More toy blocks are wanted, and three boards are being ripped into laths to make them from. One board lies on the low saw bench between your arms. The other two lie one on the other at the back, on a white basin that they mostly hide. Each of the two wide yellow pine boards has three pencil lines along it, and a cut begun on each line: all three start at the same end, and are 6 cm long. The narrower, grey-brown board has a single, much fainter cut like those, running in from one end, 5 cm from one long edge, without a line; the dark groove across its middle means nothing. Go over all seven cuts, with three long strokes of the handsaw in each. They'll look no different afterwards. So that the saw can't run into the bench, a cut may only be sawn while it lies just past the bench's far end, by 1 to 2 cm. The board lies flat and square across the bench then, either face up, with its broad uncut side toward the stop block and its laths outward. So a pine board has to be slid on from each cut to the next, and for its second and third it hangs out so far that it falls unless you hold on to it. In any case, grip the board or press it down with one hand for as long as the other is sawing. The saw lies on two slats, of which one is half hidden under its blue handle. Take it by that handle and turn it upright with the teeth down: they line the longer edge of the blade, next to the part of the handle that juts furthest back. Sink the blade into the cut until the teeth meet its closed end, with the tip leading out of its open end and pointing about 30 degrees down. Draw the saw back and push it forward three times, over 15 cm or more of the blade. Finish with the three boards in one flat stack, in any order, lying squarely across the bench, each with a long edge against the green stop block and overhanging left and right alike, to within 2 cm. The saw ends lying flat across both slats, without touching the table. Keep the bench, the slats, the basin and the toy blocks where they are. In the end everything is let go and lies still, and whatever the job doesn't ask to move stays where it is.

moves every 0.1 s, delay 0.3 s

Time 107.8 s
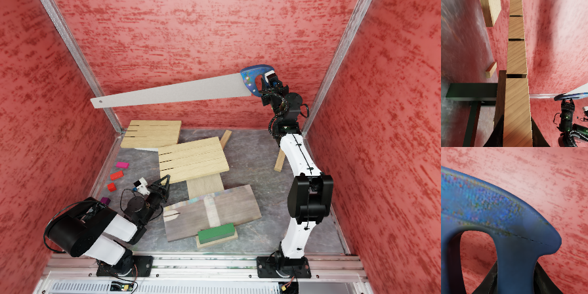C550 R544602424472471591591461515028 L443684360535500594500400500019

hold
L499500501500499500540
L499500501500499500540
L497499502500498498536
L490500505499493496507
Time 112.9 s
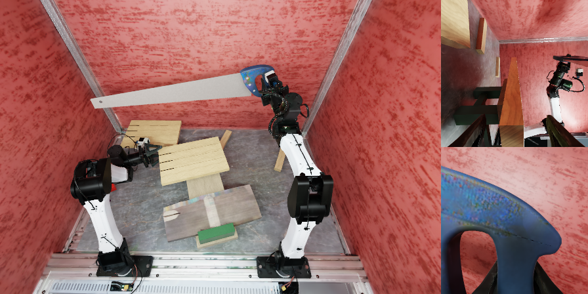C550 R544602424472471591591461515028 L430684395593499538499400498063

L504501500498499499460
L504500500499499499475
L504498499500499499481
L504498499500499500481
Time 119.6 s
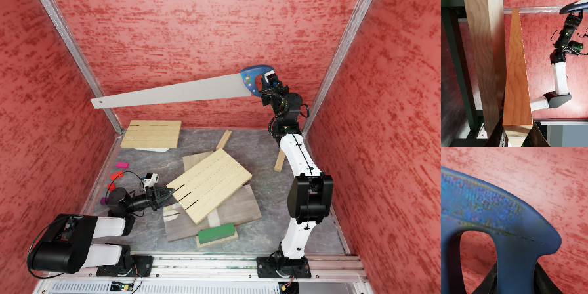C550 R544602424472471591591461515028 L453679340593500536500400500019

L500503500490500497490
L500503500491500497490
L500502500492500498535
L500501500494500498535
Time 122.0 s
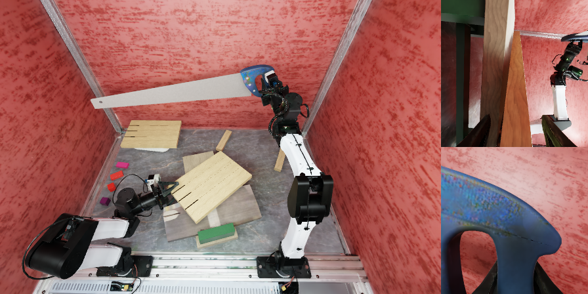C550 R544602424472471591591461515028 L456681346585504553497401511053

L500496501503500500500
L501495500504500500500
L501495500504500500500
L501495500503500500500
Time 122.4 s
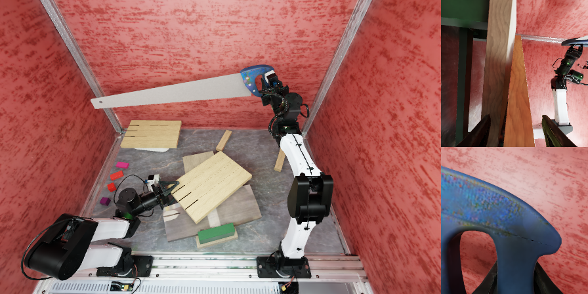C550 R544602424472471591591461515028 L456682347583505555498401512053

L500496500503500500500
L500496500
L500497500
L500498500
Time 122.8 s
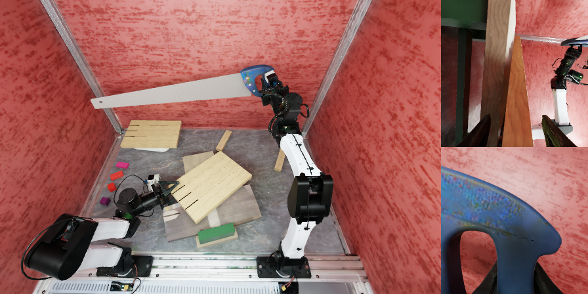C550 R544602424472471591591461515028 L457682347583505555498401512053

hold
hold
hold
hold
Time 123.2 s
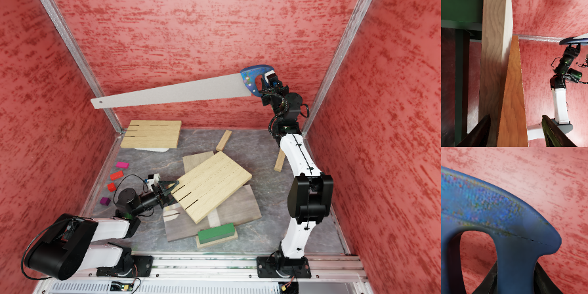C550 R544602424472471591591461515028 L457681347583503556498400510053

L500500500500501500460
L500500500500501500460
L500500500500500500465
L500499500501500500481
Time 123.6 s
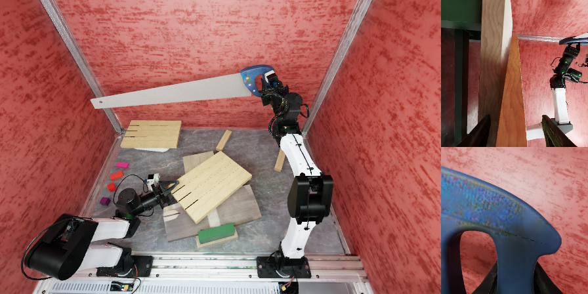C550 R544602424472471591591461515028 L457681347583503556498400509044

L500499500501500500481
L500499500501500500481
hold
hold
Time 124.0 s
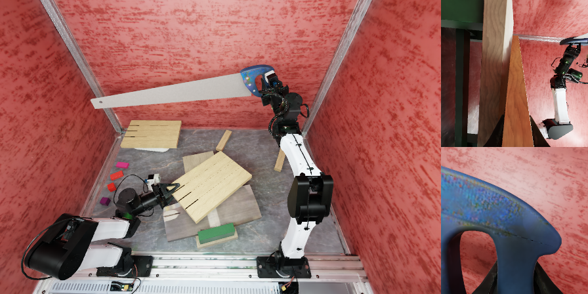C550 R544602424472471591591461515028 L457681347583504555498400510019

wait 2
L500484501506500498490
L501469501512501496490
L502461499517503495490
L503453497521505494490
L504451495523509495490
L505450492525513496490
L506453489524519496490
L507457487521524496490
L507462485518527496490
L507465483516529497490
L506467483515527497490
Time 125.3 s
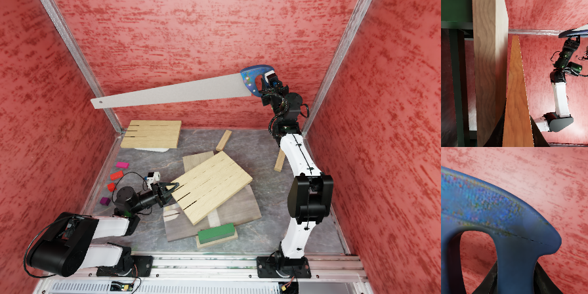C550 R544602424472471591591461515028 L456680347587502549499400505019

L505471485513526497490
L505479485510521497490
L505487486507517498490
L504491486505511499490
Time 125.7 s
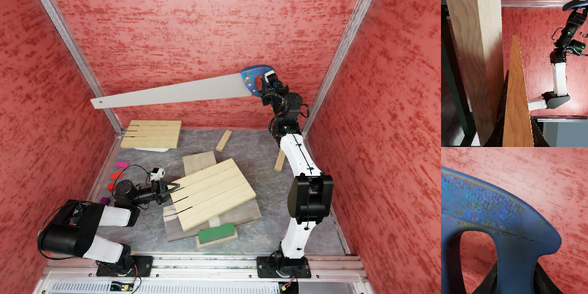C550 R544602424472471591591461515028 L458678344596499528499400501019

L504493489503507499490
L503493494502503499490
L503496497
L503501496497501501490
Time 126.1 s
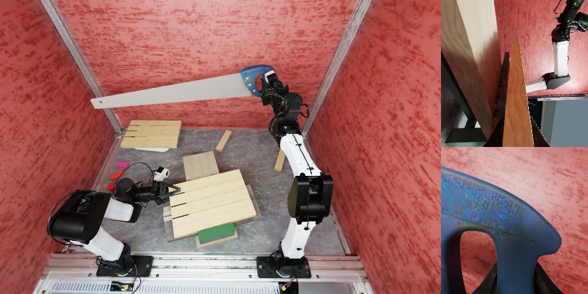C550 R544602424472471591591461515028 L459678340599498511498400497019

L503505495496502502490
L502504495497502502490
L502499495501502502490
L502497494502502501490
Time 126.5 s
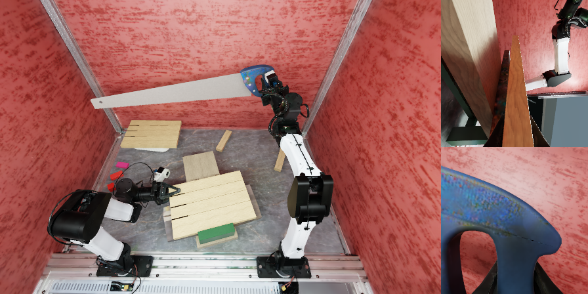C550 R544602424472471591591461515028 L459678339600498510498400497019

L502500495
L502501495
L502501495
L502501495
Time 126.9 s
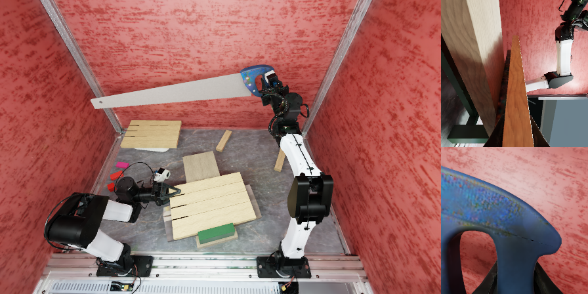C550 R544602424472471591591461515028 L459679339599500510500400499019

L502501495
L502501495
L502501496
L502501496
L502500496
L501500496
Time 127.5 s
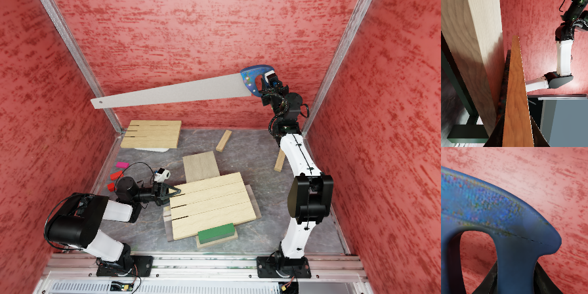C550 R544602424472471591591461515028 L459679339599500510500400500019

L501500496
L501500496
L501500496
L501500497
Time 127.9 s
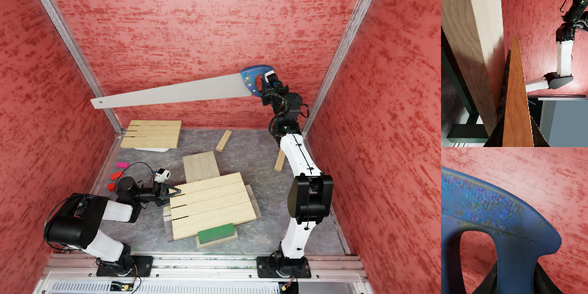C550 R544602424472471591591461515028 L459680339599500510500400501019

L501500497
L501500497
L501500497
L501500497
L501500497
L500500498501502500533
L500500499501502500533
L499500502499501500527
L493501513494496500500
L492502516492494500500
L493501517491494500500
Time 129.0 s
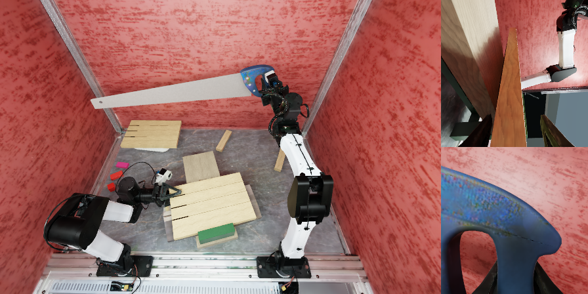C550 R544602424472471591591461515028 L461679336600500504500400493051

L490502520490490500500
L486502524489487500500
L476502528489480500500
L468502530489474499500
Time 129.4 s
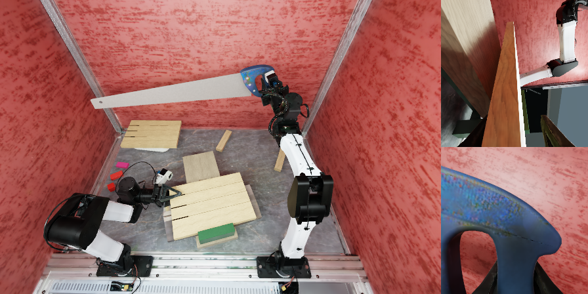C550 R544602424472471591591461515028 L461679335600499501500401490051

L458505533488471499500
L452509537487470498500
L446513546487472498500
L443516550487474498500
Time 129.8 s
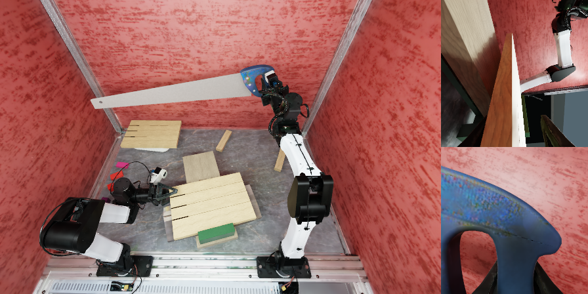C550 R544602424472471591591461515028 L456678338599499512501401487051

L439521556486477497500
L437520561486479497500
L435521562486480496500
L435522560486480496500
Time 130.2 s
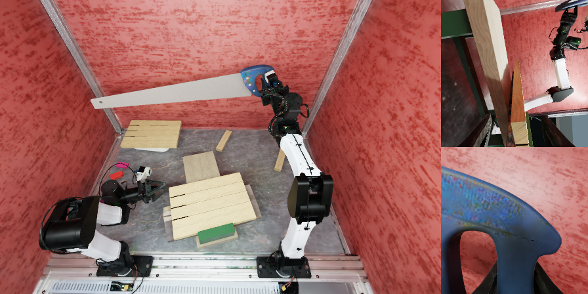C550 R544602424472471591591461515028 L441680348594500534504401489051

L433525558485480495500
L432526557484479494500
L430527556484479494500
L429528556484478493500
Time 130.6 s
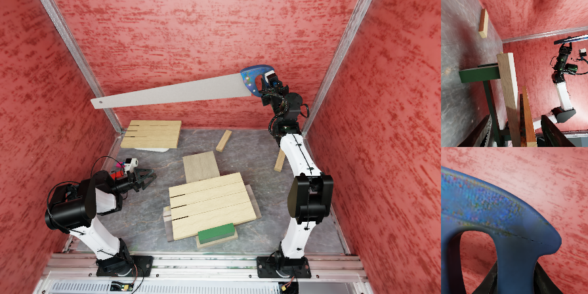C550 R544602424472471591591461515028 L424684366587501549507401489051

L428529556483478493500
L427531556483477492500
L425531555483477492500
L424533553484477491500
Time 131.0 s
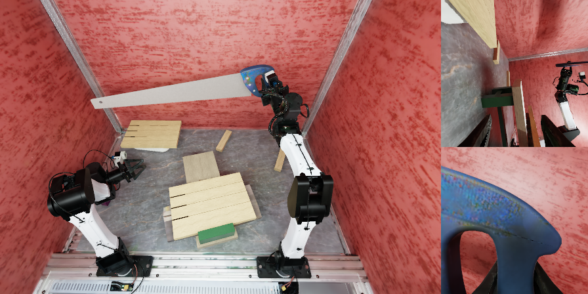C550 R544602424472471591591461515028 L408688382580502560509401491051

L428532548485478491500
L432531543485479491500
L445526531486483490500
L454522522487485490500
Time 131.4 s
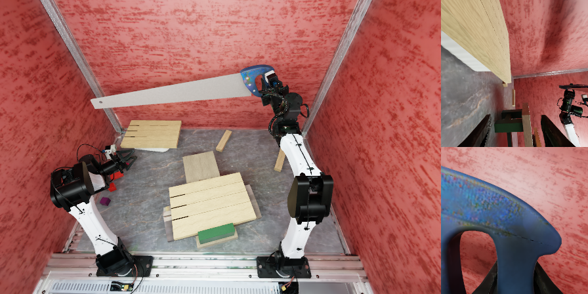C550 R544602424472471591591461515028 L391692399571504570512401493051

L465521512487488490500
L470521507487489489500
L472521504487489489500
L473520503487489489500
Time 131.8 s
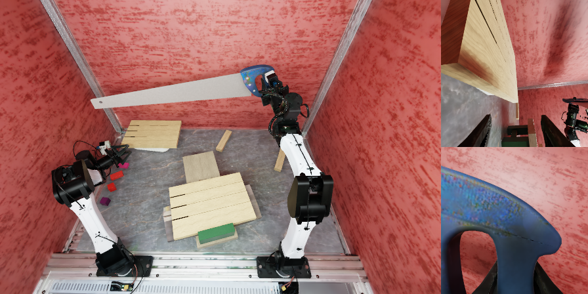C550 R544602424472471591591461515028 L381694408566504575513401494051

L473520503487489489500
L473519503487490489500
L477517502488491490500
L485511502491494492500
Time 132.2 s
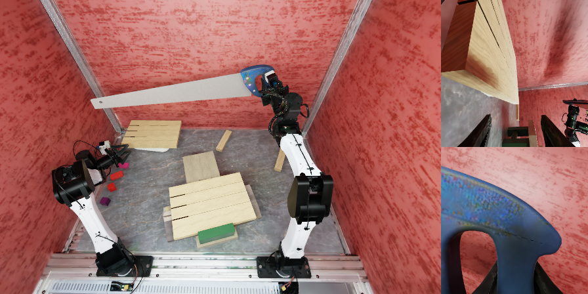C550 R544602424472471591591461515028 L380695408565504576513401495051

L495504502494497495500
L501500502497500497500
L502499501
L502499500
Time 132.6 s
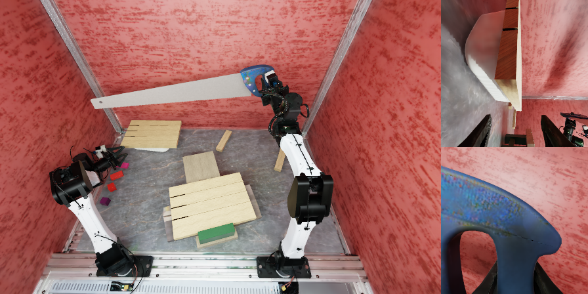C550 R544602424472471591591461515028 L374700409559507581506400505051

L502499499
L502499499
L502499499
L501499499
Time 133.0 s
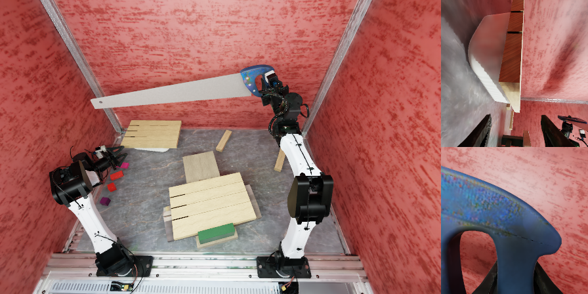C550 R544602424472471591591461515028 L373700409558508581504400507051

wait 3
L501498502501500500500
L500498505
L499498512503499499500
L498498518503499498500
L499500521503500497500
L501500523503500497500
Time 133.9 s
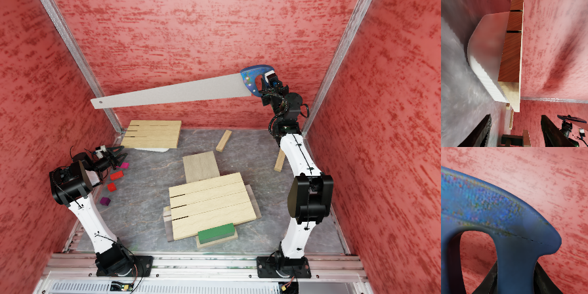C550 R544602424472471591591461515028 L373699410558508581504400507051

L500499523503499497500
L500499523503499497500
L499499523503498497500
L499500523503498498500
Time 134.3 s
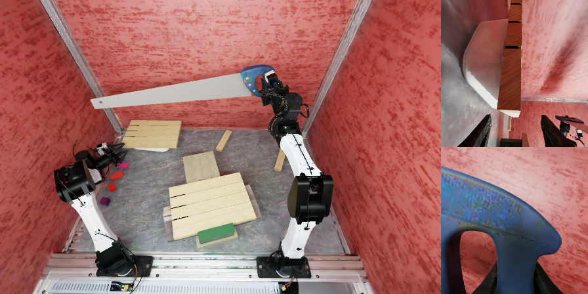C550 R544602424472471591591461515028 L373700416560504580501400504051

L500500518503498498500
L500500514503498499500
L500500507
L500499503
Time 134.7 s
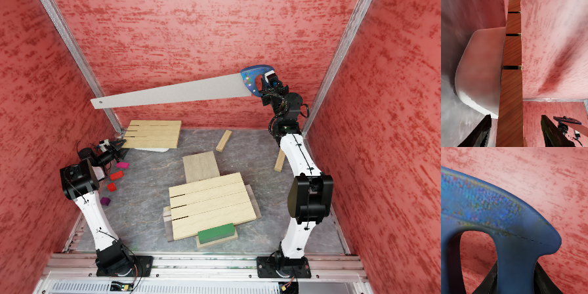C550 R544602424472471591591461515028 L373701422561501579499400502051

L500499502501498500460
L500500502501498500460
L500500502500498500467
L500498502501498500481
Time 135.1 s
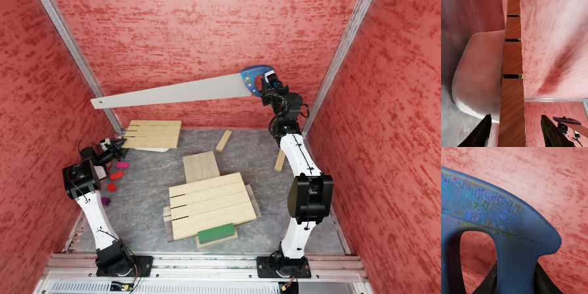C550 R544602424472471591591461515028 L373701424561499579499400500042

L500497501501498500481
L500497501501498500481
L500497501
L500497502
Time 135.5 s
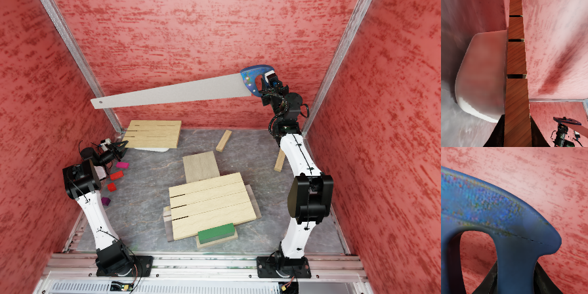C550 R544602424472471591591461515028 L373701424561500579499400501019

L499497502
L499497502
L499497502
L499497502
